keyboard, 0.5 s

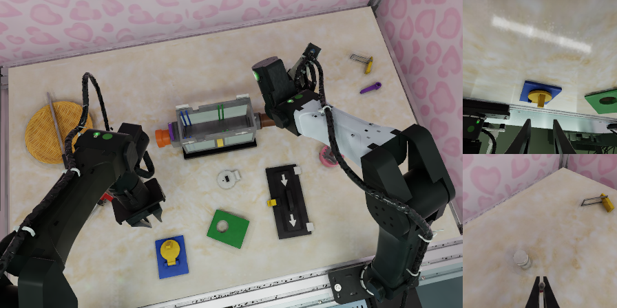R 174 683 406, 39 55 74, 86 7 -51, 4. L -173 687 41, 22 87 -44, 87 3 49, 23. Camera 767, 0 96 28, 100 0 0

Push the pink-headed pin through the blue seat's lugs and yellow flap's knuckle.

R> a30 r24 s39 i1 q2 j6 x4 L> a11 r4 w12 k1 q9 j1
